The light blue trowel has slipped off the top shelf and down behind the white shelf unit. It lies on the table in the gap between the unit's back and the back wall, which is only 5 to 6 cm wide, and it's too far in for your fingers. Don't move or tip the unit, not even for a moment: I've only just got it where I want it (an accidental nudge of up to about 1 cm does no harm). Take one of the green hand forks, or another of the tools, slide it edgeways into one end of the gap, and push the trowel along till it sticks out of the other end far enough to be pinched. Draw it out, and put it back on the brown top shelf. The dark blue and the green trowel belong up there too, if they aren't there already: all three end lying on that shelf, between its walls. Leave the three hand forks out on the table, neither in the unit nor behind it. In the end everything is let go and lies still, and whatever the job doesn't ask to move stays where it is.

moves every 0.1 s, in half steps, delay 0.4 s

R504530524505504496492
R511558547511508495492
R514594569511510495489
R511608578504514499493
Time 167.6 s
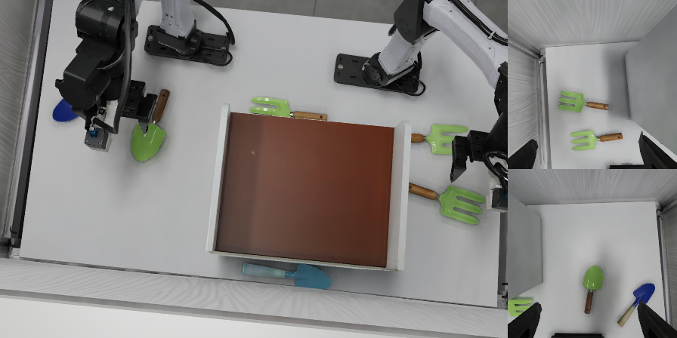C582 R439765309493588453401501516092 L601764285492588453401500515092

R513626586502516499489
R513634586502516499492
R512638582502518499489
R511640580502518501492
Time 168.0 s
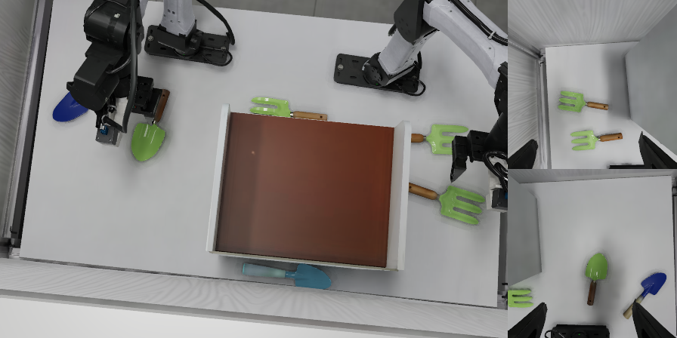C582 R442778317495592460401503517079 L601764285492588453401500515092

R509622564499516502489
R505604550493514504492
R500572529491512505500
R496550518491510505500
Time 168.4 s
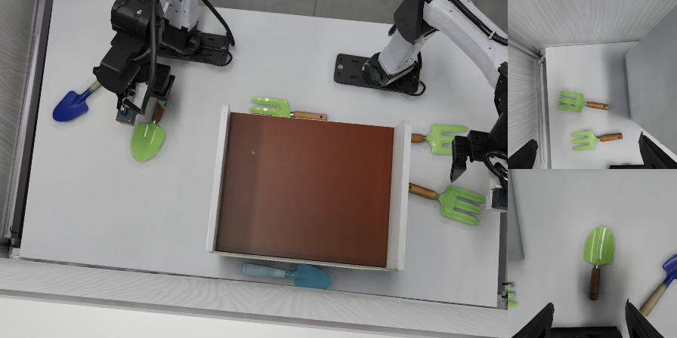C582 R446803332494593463403503523065 L601764285492588453401500515092

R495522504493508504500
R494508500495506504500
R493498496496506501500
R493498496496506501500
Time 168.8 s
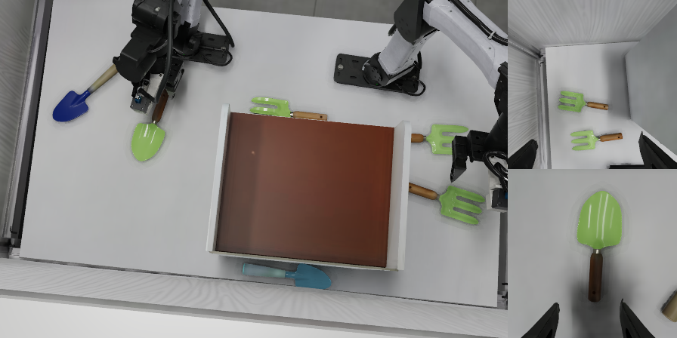C582 R448820341491592461404502527056 L601764285492588453401500515092

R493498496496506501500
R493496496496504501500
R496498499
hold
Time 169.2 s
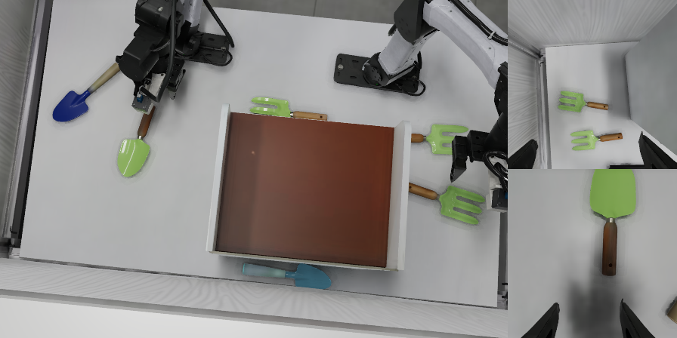C582 R448822342490591460404502528056 L601764285492588453401500515092

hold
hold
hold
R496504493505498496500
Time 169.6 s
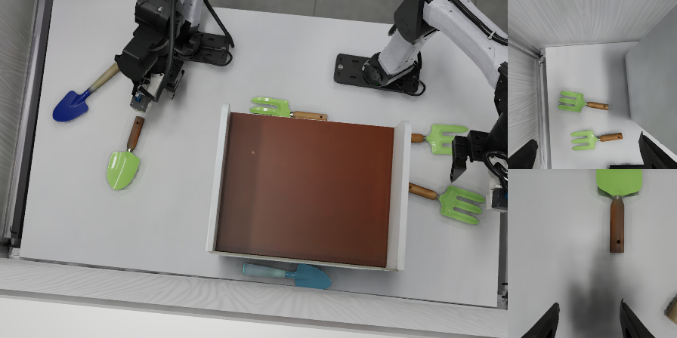C582 R447822341489591459405502530056 L601764285492588453401500515092

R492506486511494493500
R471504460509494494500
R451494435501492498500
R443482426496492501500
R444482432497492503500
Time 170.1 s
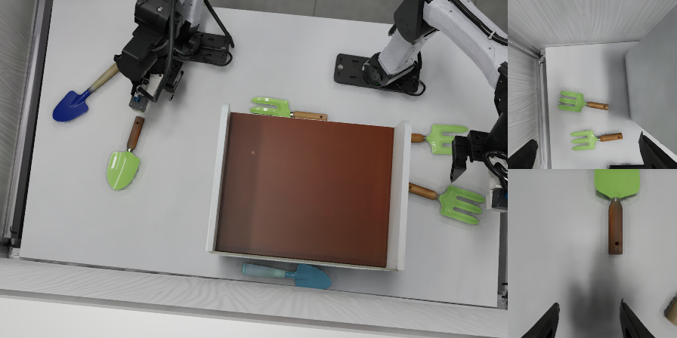C582 R446822341488590459405502530056 L601764285492588453401500515092

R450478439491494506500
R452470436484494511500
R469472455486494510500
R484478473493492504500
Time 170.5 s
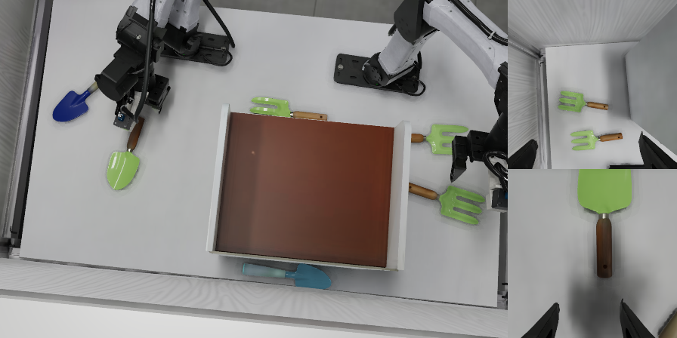C582 R438825333491593465406503533056 L601764285492588453401500515092

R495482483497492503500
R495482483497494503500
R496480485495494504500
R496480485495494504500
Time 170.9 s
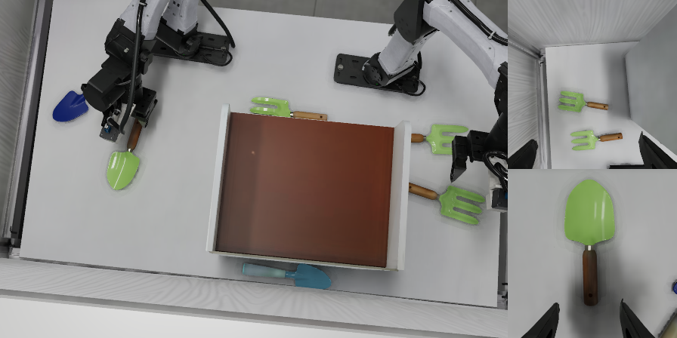C582 R432824326488591461406502533056 L601764285492588453401500515092

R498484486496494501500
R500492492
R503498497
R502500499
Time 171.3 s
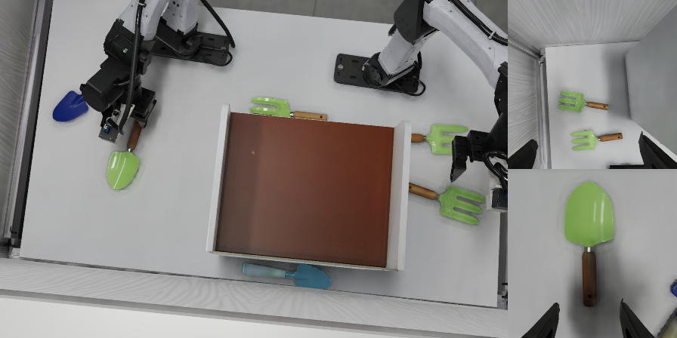C582 R431823325488591460405501532056 L601764285492588453401500515092

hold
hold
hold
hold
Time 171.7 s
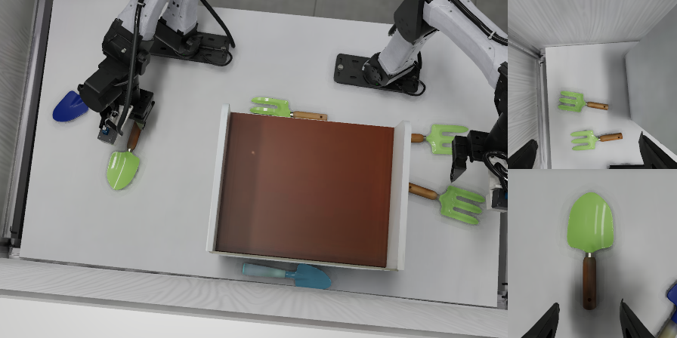C582 R431822324488590458405501530056 L601764285492588453401500515092

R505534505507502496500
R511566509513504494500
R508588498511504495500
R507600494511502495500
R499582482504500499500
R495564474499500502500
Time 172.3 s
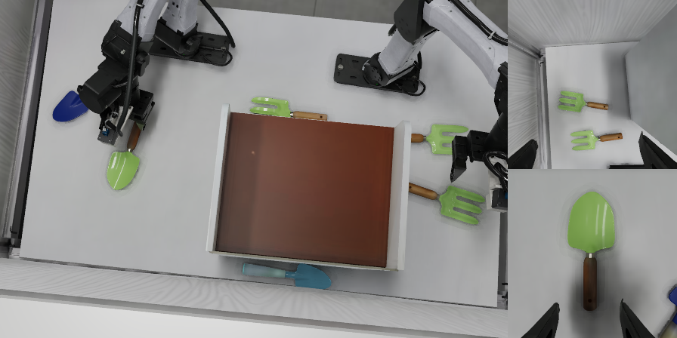C582 R431823323489590459404502530056 L601764285492588453401500515092

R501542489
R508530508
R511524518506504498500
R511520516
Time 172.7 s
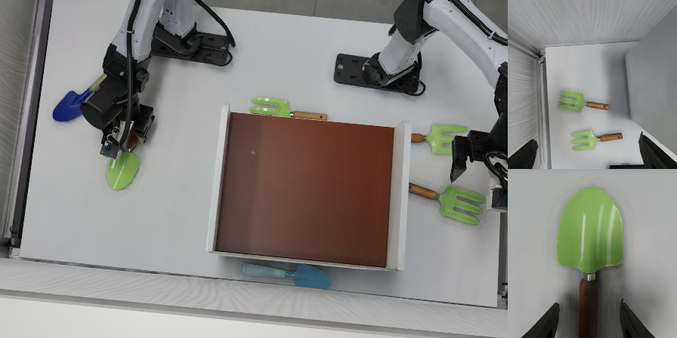C582 R429835317489590458404502528056 L601764285492588453401500515092

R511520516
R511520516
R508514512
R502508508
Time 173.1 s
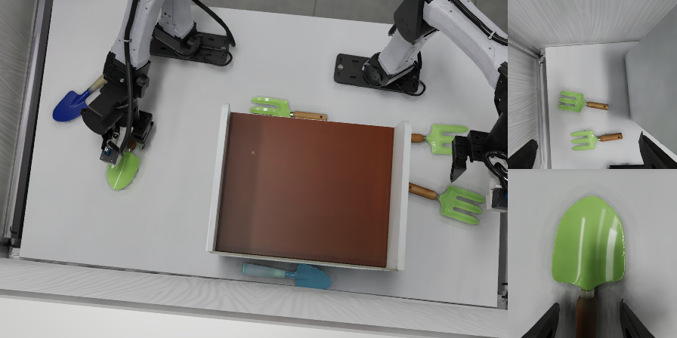C582 R428837315489589456404501527056 L601764285492588453401500515092

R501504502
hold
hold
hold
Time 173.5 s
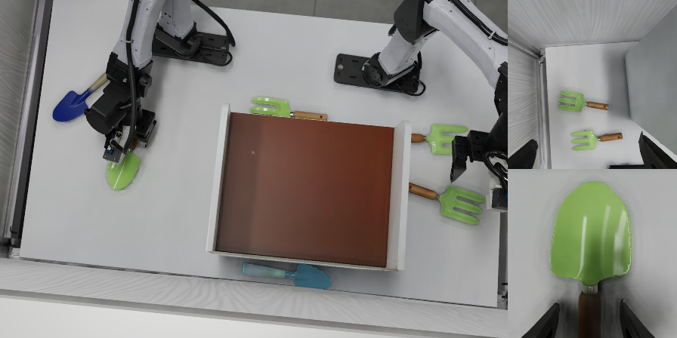C582 R430839317489590458404501529056 L601764285492588453401500515092

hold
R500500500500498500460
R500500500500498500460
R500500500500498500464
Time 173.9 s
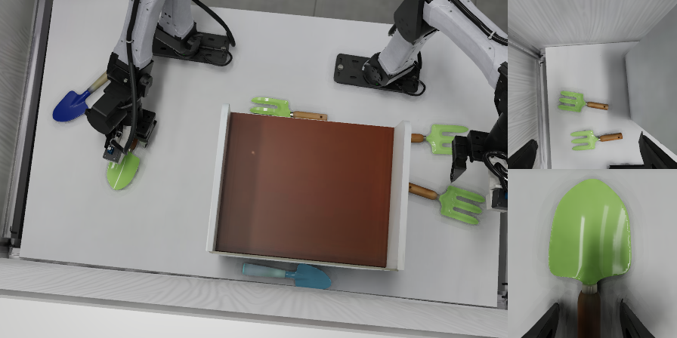C582 R430839317488590458404501529056 L601764285492588453401500515092

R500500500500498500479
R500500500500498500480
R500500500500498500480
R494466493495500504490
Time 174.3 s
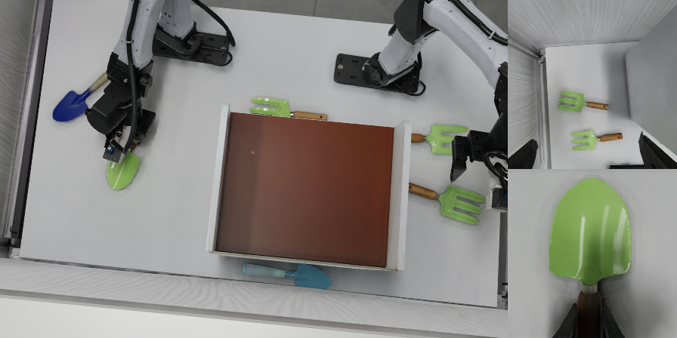C582 R430839317488590459404501529021 L601764285492588453401500515092

R489432484491500505490
R499388480488498503490
R502352462480498501490
R523324454475498499490
R546316454473498491490
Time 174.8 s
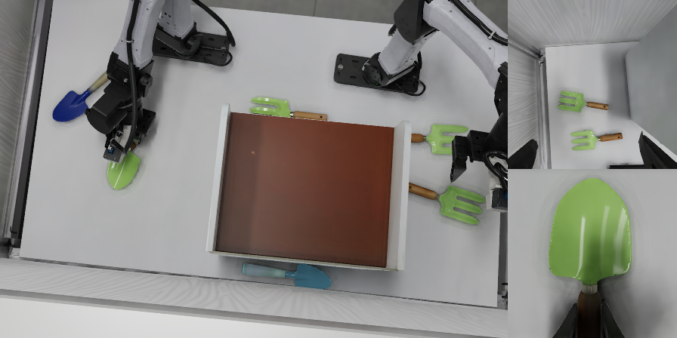C582 R430839318489591460404502529021 L601764285492588453401500515092

R559310457470500488490
R564310460469502484490
R567314463470504481490
R569318465473504478490
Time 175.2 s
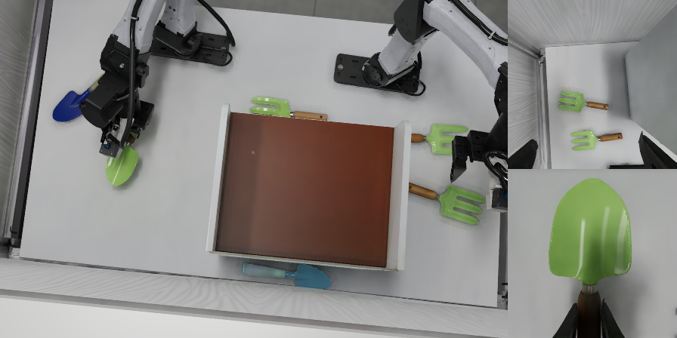C582 R433820317492591459404504527021 L601764285492588453401500515092

R573318470473504476490
R573320472474502474490
R577324477476500471490
R579326479475500469490
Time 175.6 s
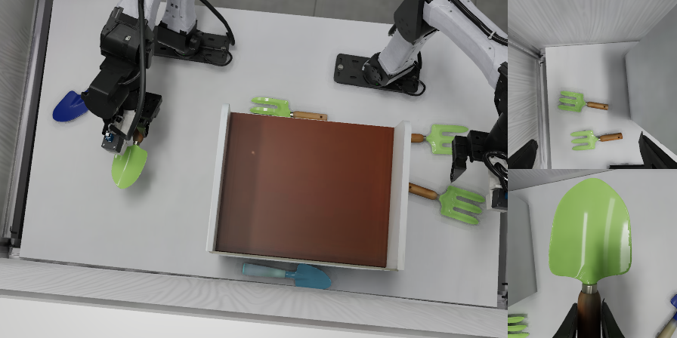C582 R444792312499587450404513524021 L601764285492588453401500515092

R585328483472498466490
R585328485472498464490
R595336491472494460490
R603344491474492457490
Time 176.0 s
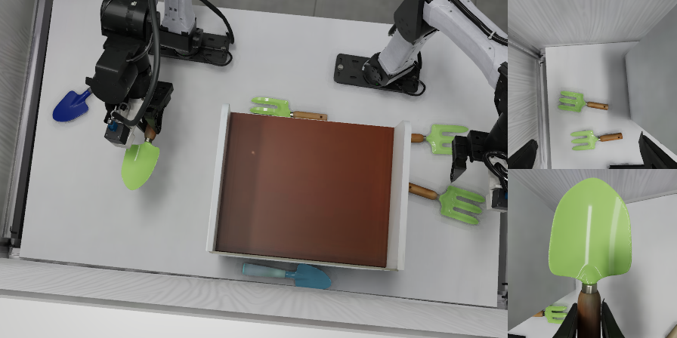C582 R453768308507582443405523521021 L601764285492588453401500515092

R622388492488488462490
R636424488499486467490
R643482484515484479490
R639520477521486492490
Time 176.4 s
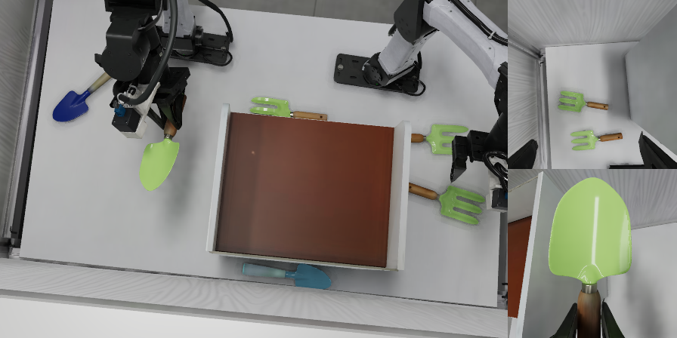C582 R469738304523569432409541511021 L601764285492588453401500515092

R631552477522488506490
R622566475519488516490
R601562475511492518490
R586554473505494517490
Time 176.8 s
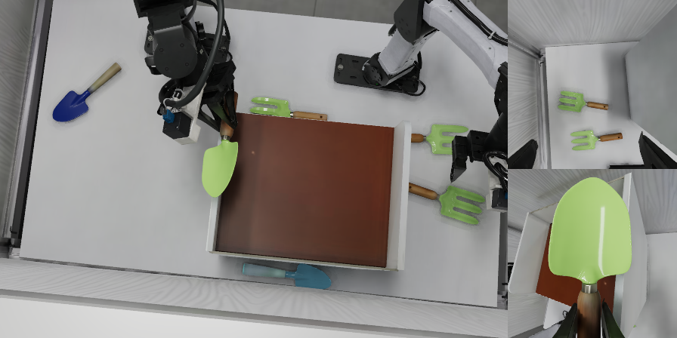C582 R494729301543566438415553497021 L601764285492588453401500515092

R560532477499498511490
R544514480495500505490
R520494488494502500490
R504482493493504498490
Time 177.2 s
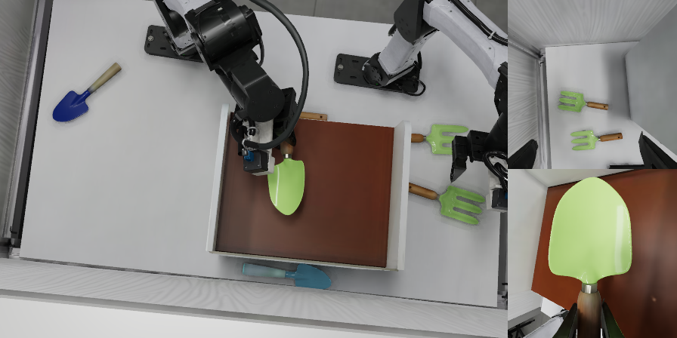C582 R517743297543578454411545493021 L601764285492588453401500515092

R497478497493504496490
R496480501493504498490
R494484502495504497490
R496484501495504497490
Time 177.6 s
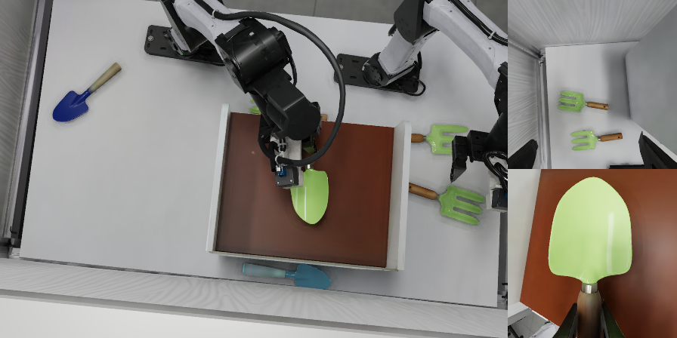C582 R525750294540581457409540491021 L601764285492588453401500515092

R497484503495504497490
R497484503
R499484504
R497484503
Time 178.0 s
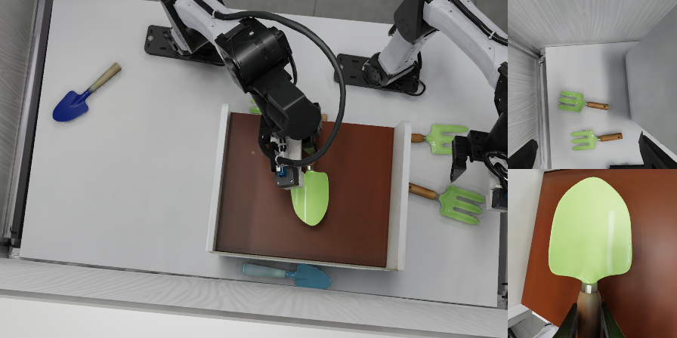C582 R525749293539580456409540491021 L601764285492588453401500515092

R497486505
R499490502
R497494505
R499498502
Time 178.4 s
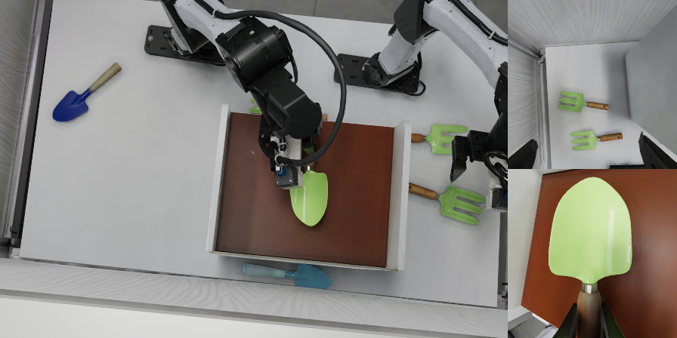C582 R525749293539580455409540492021 L601764285492588453401500515092

hold
R500506500
R500508500
R500508500
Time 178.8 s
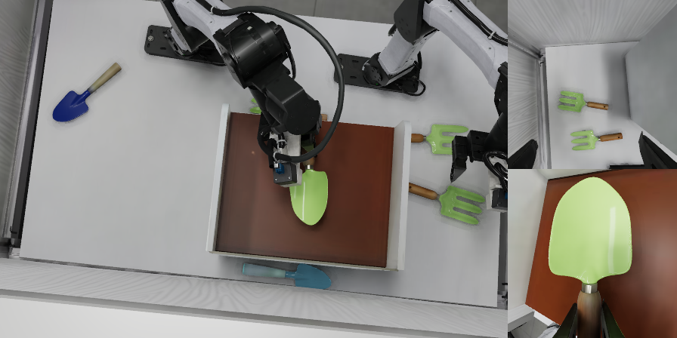C582 R525747293540579453409541492021 L601764285492588453401500515092

R500508500
R500506500
hold
hold
hold
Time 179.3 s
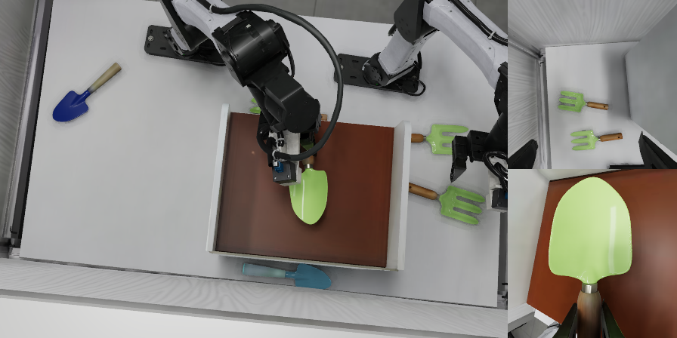C582 R524747294540579453409541492021 L601764285492588453401500515092

hold
hold
hold
R501516502505498503490
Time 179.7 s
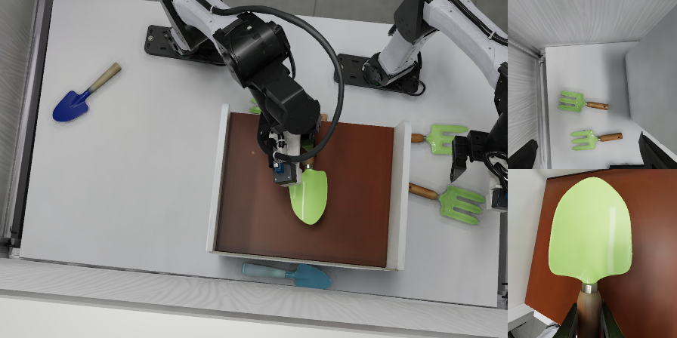C582 R524747294539579453409541492021 L601764285492588453401500515092

R501532504510498508490
R504542501513498509490
R509546495513498509490
R512544492510498508490
R515536488505498505490
R514526490505498503514
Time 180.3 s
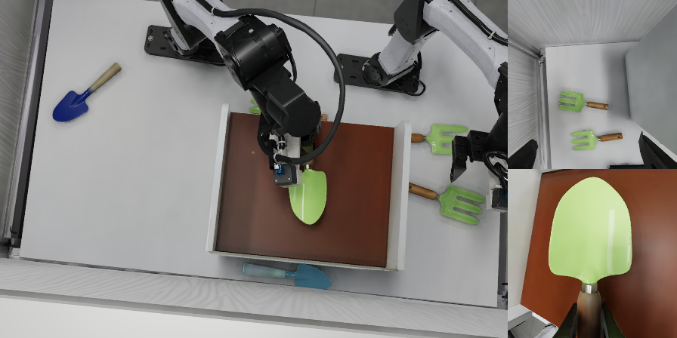C582 R524749294538581455408539493021 L601764285492588453401500515092

R507516496503498503514
R506510498502498501512
R505512496
R505512496
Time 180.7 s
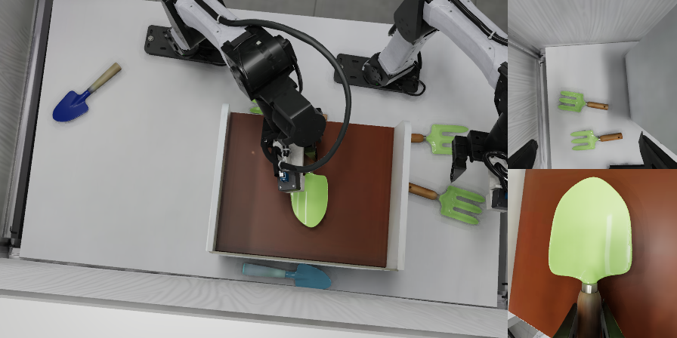C582 R526754293536583458407537494021 L601764285492588453401500515092

R504512499
R504510499
R504510499
R504508499
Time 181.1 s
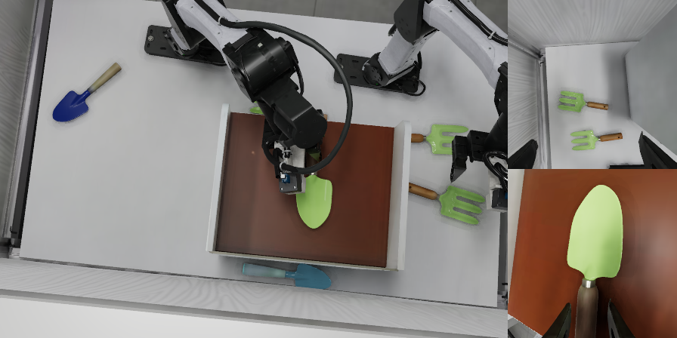C582 R526755292536583458407537494033 L601764285492588453401500515092

R504508499
R504508499
R502508499
R502508499
R502508499
R501506498
R502504499
R500502500
hold
R498496501
R498496501
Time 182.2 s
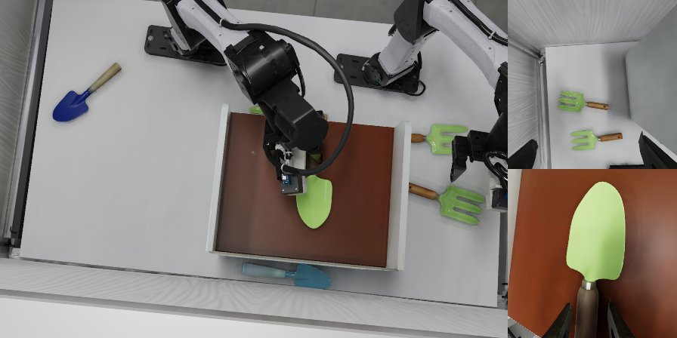C582 R526756292536584459407537493033 L601764285492588453401500515092

hold
R498496501
R498496501
hold
hold
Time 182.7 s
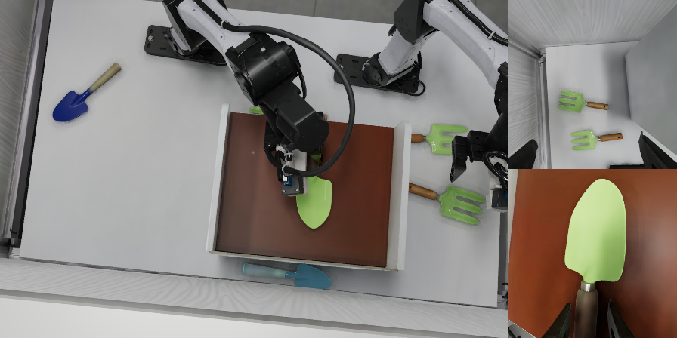C582 R526756292536584460407536493033 L601764285492588453401500515092

R497466503492500494505
R493436506484502486505
R476408517475498486507
R459396532472494489505
R417392560466488499507
R383398581461480509505
R364406587453480511507
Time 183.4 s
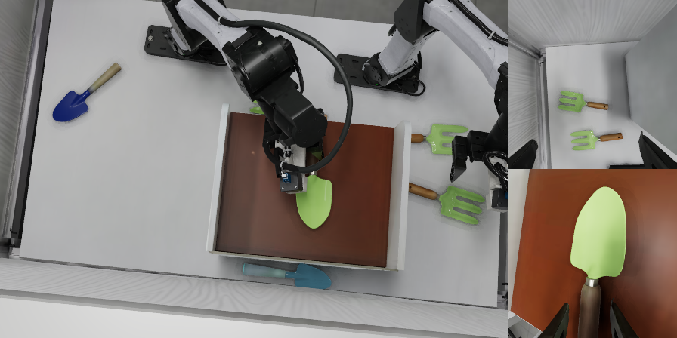C582 R526753293538582457408538492039 L601764285492588453401500515092

R370414579447478512505
R376446569454486515507
R376478563463492518505
R376530563486504518500
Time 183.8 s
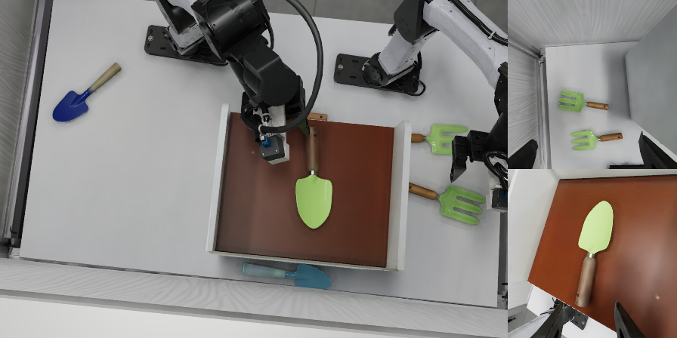C582 R518740300542576450409538482046 L601764285492588453401500515092

R379564566505512517500
R390594561520520513500
R401612556527526509500
R409622554528530505500
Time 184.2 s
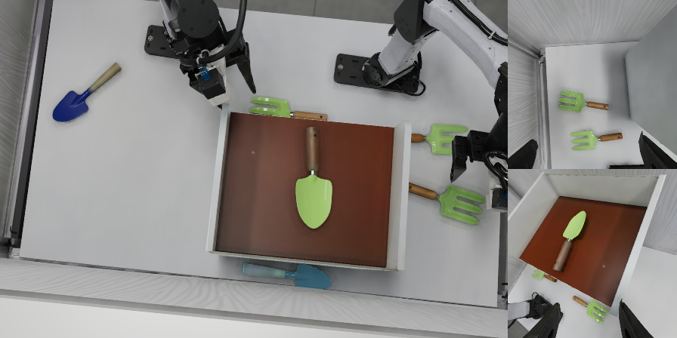C582 R494729314541564435409527469055 L601764285492588453401500515092

R411626555528534503500
R415624552524536504500
R416620548518538505500
R417622545516538506500
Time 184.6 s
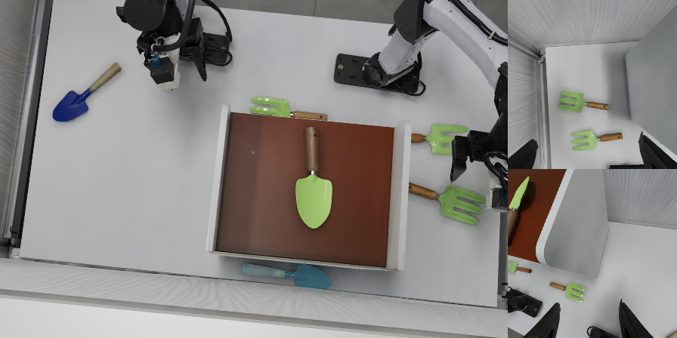C582 R471746326523574436403521490055 L601764285492588453401500515092

R418622547514540507500
R418622547512538507500
R415622544510538508500
R415620546508536508500
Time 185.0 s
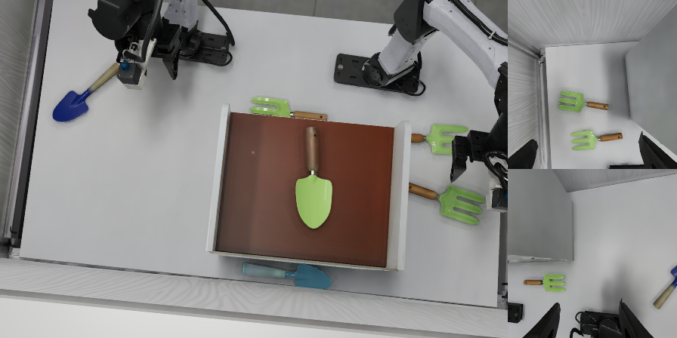C582 R455768335506583445404519519055 L601764285492588453401500515092

R418622549506534509500
R420622551504532507500
R423622552504530505500
R435608551502524506500
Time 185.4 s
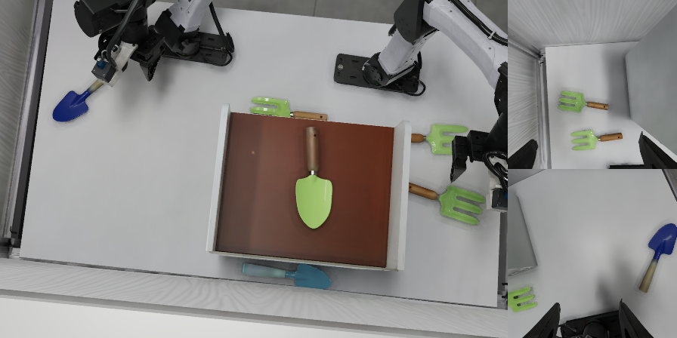C582 R439789343488587452412514546055 L601764285492588453401500515092

R446596546502522506500
R451564534499514511500
R451540526498512515500
R469520515499506511500
